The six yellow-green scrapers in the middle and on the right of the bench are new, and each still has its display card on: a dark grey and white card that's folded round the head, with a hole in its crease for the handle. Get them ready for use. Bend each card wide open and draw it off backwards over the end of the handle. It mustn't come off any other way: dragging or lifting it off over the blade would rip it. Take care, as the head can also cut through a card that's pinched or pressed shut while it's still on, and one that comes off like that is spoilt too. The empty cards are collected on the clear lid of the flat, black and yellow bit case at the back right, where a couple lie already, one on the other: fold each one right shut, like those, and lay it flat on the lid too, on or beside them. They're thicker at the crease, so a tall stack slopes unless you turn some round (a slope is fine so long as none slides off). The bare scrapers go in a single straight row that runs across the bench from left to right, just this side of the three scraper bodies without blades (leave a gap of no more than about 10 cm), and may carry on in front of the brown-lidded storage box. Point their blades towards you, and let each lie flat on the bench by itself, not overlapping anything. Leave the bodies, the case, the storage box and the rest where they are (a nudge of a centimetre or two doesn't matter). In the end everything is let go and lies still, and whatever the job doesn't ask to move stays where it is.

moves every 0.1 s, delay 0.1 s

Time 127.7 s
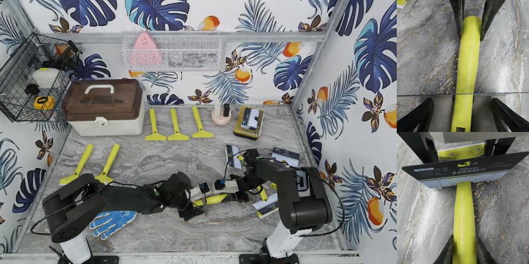C552 R518715336436576488481500598027 L495717332563575522532501405078

R488498498499501505490 L496507492500510497500
R488497498499501505490 L497505492500511496500
R490497497498501505490 L497506492499509497500
R491497497498501505490 L498505492499507499500
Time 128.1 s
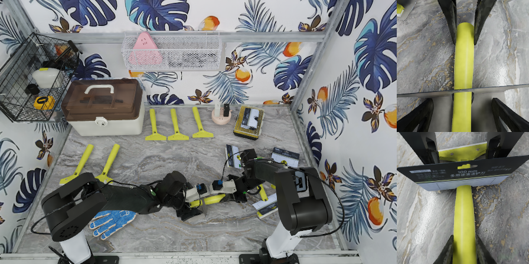C552 R516715336436576489481499598027 L495717332568571518525501403078

R492497497498501505490 L499506493499504500500
R493497498498501505490 L499506494498503501500
R493497498498501505490 L499506495498502501500
R493497497498501505490 L498506495498502501500
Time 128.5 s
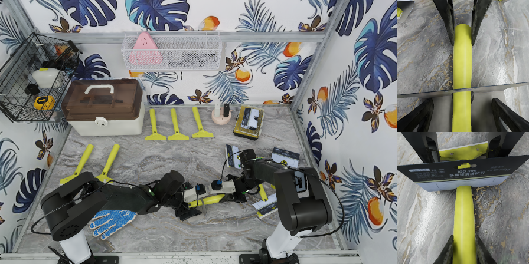C552 R516715336436576489481499598027 L494717332570569517522501403078

R493497498498501505490 L498506495498502501500
R494497498498501505490 L498506495498502501500
R494497498499501505490 L499506495498502502500
R494497498499501505490 L499506495498502502500
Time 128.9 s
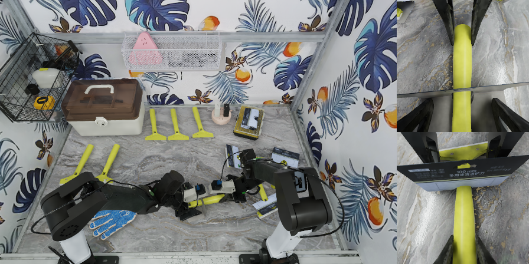C552 R515715336436576489481499598027 L494717332570569517522501402078

R494497498499501505490 L498506495498502502500
R494497497498501505490 L498506495498502502500
R494497497498501505490 L498506495498502502500
R494497497498501504490 L499506496498502502500
R494497498498501504490 L498506496498501502500
R495497498499501504490 L498505496498501502500
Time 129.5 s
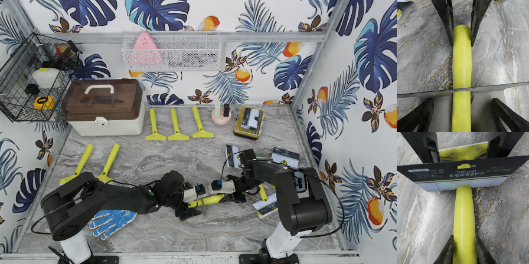C552 R515715336436576489482499598027 L494717332570569517522501402078

R495497498499501504490 L499505496498501502500
R495497498499500504490 L498506496498501502500
R495497498498500504490 L499506496498501502500
R495497498498500504490 L498506496498501502500
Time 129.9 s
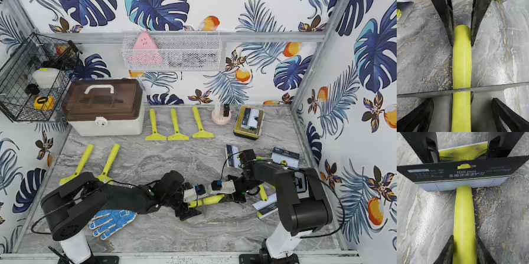C552 R515715336436576489482499598027 L494717332570569516521501402078

R495497499499500504490 L498505496498501502500
R495497499499500504490 L499505496498501502500
R495497499499500504490 L499505496498501502500
R495497499498500504490 L499505496498501502500
R495497498498500504490 L498505496498501502500
R495497499499500504490 L499505496498501502460
R495497498499500504490 L499505496498501502460
R495497498498500504490 L498506496498501502460
R496497498498501504490 L498506496497500502461
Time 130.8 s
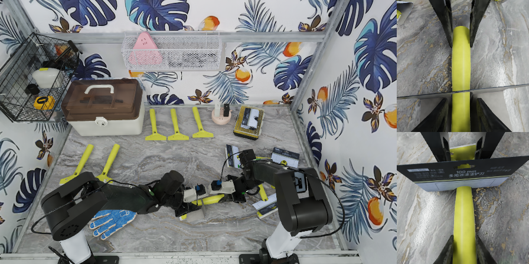C552 R515715336436576489482499598027 L495717332571569516521502402034

R496497498498501504490 L498506496497500502470
R496497499498501504490 L498506495497500502477
R496497499498501504490 L498506495497500502478
R496497499498501504490 L498506495497500502478
R496497499498501504490 L498506495497500502490
R496497499498501504490 L498506495497500502490
R496497499498501504490 L498505496497500502490
R496497499499501504490 L498505496497500502490
R496497499499500504490 L498505496497500502490
R496497499498500504490 L498505496497500502490
R496497499499500504490 L498505496497500502490
R496497499499500504490 L498505496497500502490
R496497499499500504490 L498505496497500502490
R496497499499500504490 L498505496497500502490
R496497499499500504490 L498505496498500502490
R496497499499500504490 L498505496497500502490
R496497499499500504490 L498505496497500502490
R496497499499500503490 L498505496497500502490
R496497499499500503490 L498505496498500502490
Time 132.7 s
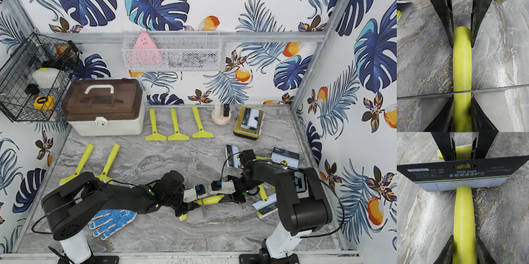C552 R515715336436576489482499598027 L494717332571569516521502402023

R497497499499500503490 L498505496498500502490
R497497499499500503490 L498505496498500502490
R496497499499500503490 L498505496498500502490
R496496499499500503490 L498505496498500502490
R497496499499500503490 L498505496
R497496499499500503490 L498505496498500502490
R497496499 L498505496498500502490
R497496499 L498505496498500502490
R496496499 L498505496498500502490
R497496499 L498505496498500502490
R497496499499500503524 L498505496498500502490
R497496499499500502524 L498505496498500502490
R497497499499500502521 L498505496498500502490
R502502500 L498505496498500502490
